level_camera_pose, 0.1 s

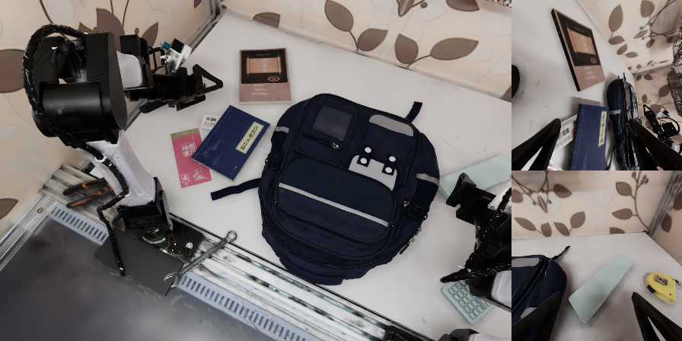R 478 613 304, 37 28 89, 91 8 -40, 93. L -118 605 567, 82 46 34, 56 -78 -29, 91. Camera 706, 0 87 49, 100 0 0
R620653326537528589591508460093 L471651392582546534556422471091

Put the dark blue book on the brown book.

L471654380587547517550417474092
